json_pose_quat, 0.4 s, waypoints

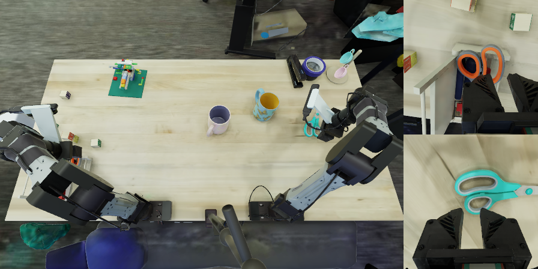R 316 -473 30, 7 3 -100, 91 -41 5, 26. L 193 518 108, 17 9 -98, 12 -99 -7, 24. Camera -14 35 863, 36 0 -93, 0 -100 0
{"right": {"position": [0.316, -0.473, 0.030], "rotation": [0.004, 0.838, 0.544, 0.037], "gripper": 0.026}, "left": {"position": [0.193, 0.518, 0.108], "rotation": [0.038, -0.994, -0.056, -0.089], "gripper": 0.024}}

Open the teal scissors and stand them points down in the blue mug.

{"right": {"position": [0.310, -0.468, 0.011], "rotation": [-0.022, 0.839, 0.544, 0.026]}, "left": {"rotation": [0.038, -0.994, -0.057, -0.089], "gripper": 0.023}}
